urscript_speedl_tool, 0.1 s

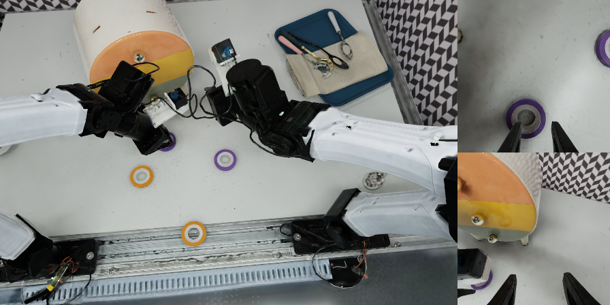R -22 546 404, -46 48 75, 85 -1 53, 52. L -155 667 348, 36 90 23, 57 -2 -82, 31. Camera 713, -1 91 42, 100 1 0

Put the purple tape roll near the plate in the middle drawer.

speedl(in_tool([0.000, 0.000, 0.000, 0.00, 0.00, 0.00]), a=5) # right
rq_move(110) # right
speedl(in_tool([-0.010, 0.007, 0.013, -0.02, -0.01, -0.01]), a=5) # left
rq_move(169) # left
